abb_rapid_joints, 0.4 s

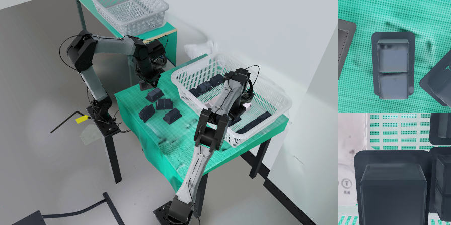R joints 30 144 143 -80 -1 27, 446 -55 106, 13 9 -99, 5 -100 -8, 34. L joints -1 79 54 -53 -3 -13, 269 312 109, 22 4 -97, 21 -98 0, 52. Camera -263 -656 1124, 37 56 -74, 84 -55 0
T_ROB_R: MoveAbsJ [29.6,143.7,142.7,-80.4,-0.6,27.0], vmax, fine, tool0;
T_ROB_R: g_MoveTo 33.5;
T_ROB_L: MoveAbsJ [-1.4,78.7,54.2,-52.8,-3.0,-13.3], vmax, fine, tool0;
T_ROB_L: g_MoveTo 51.5;

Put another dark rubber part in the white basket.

T_ROB_R: MoveAbsJ [29.6,144.2,142.8,-80.7,-0.1,26.5], vmax, fine, tool0;
T_ROB_R: g_MoveTo 29.3;
T_ROB_L: MoveAbsJ [-1.5,78.7,53.9,-52.6,-3.4,-13.6], vmax, fine, tool0;
T_ROB_L: g_MoveTo 50.5;
